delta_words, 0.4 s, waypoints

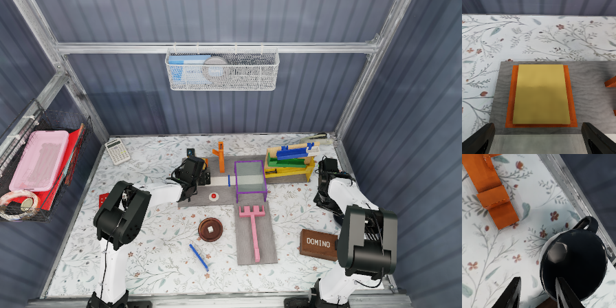R 368 847 431, 41 91 11, 74 -25 -63, 34. L -160 874 611, -4 65 76, 100 1 5, 88. Camera 925, -1 78 63, 100 1 0

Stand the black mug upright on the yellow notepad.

R right 8 down 13 away 6 tipaway 0 L right 0 tipaway 0 open 1
